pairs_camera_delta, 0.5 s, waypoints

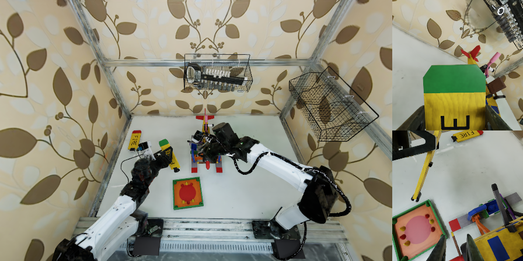R 21 102 757, -67 22 71, 39 -71 59, 21. L -146 97 780, 36 -59 73, 74 -30 -60, 62. Camera 871, -2 -64 -77

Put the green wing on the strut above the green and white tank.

R: position x=-21 y=+19 z=-39 rotation rx=-2.7 ry=-7.7 rz=+26.1 grip=+1 | L: position x=-1 y=-13 z=-16 rotation rx=+4.5 ry=+0.5 rz=-1.0 grip=-42
